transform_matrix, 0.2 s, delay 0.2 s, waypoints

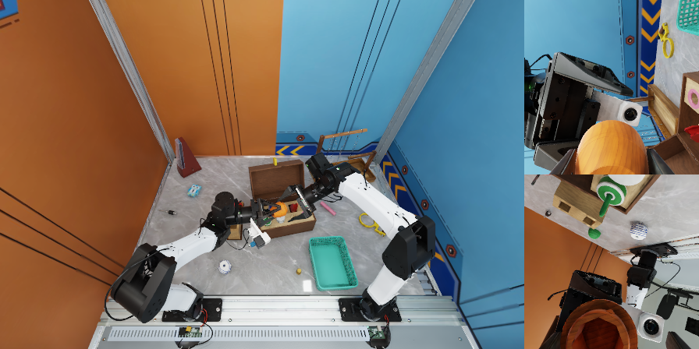R 262 -16 235, -20 78 -59, -80 -47 -36, 75. L 259 13 232, 16 -99 -6, 10 8 -99, 50. Camera -127 59 879, 65 1 -76, 0 -100 -1
right matrix: 0.560 -0.804 -0.200 0.262 -0.399 -0.474 0.785 -0.016 -0.726 -0.360 -0.587 0.235; gripper: 0.075
left matrix: -0.982 0.100 0.160 0.259 -0.153 0.076 -0.985 0.013 -0.111 -0.992 -0.059 0.232; gripper: 0.050

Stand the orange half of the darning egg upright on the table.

right matrix: 0.574 -0.806 -0.143 0.266 -0.403 -0.431 0.807 0.000 -0.713 -0.406 -0.572 0.231
left matrix: -0.982 0.103 0.161 0.259 -0.154 0.074 -0.985 0.013 -0.113 -0.992 -0.057 0.232; gripper: 0.009
